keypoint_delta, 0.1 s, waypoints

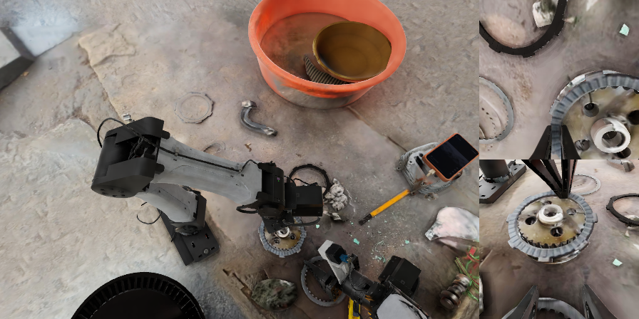R 184 770 103, -63 50 60, 71 5 70, 46. L 88 743 210, 15 98 16, 37 9 -93, 11. Camera 793, 0 90 43, 100 0 0

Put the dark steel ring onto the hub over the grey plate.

R500484499502496504494490500 L501495499493497529501496508
